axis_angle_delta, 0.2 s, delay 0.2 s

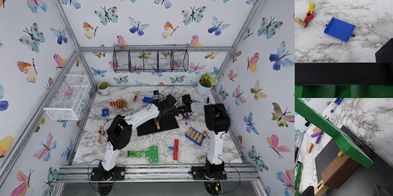R 391 -78 74, -3 95 -30, 71 -19 -68, 67. L 394 5 159, 69 14 -71, 20 -98 0, 31. Camera -117 68 881, 63 0 -78, -1 -100 0

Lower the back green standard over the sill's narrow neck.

right position: 0.0 0.0 0.0; rotation: -0.78 -0.59 0.21 0.1; gripper: 6.8
left position: -0.7 0.1 -2.2; rotation: 0.41 0.87 -0.27 3.4; gripper: 0.0
